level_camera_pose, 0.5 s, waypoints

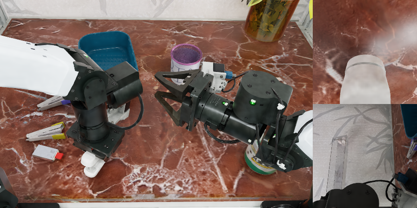R 18 371 361, -84 2 55, 2 100 -1, 50. L -114 530 301, -1 100 -1, 90 1 -44, 29. Camera 571, 2 76 65, 100 -2 0
R505593340416502555502600499050 L471633325499600499590501456029

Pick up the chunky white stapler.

L471632324499600498597502525018
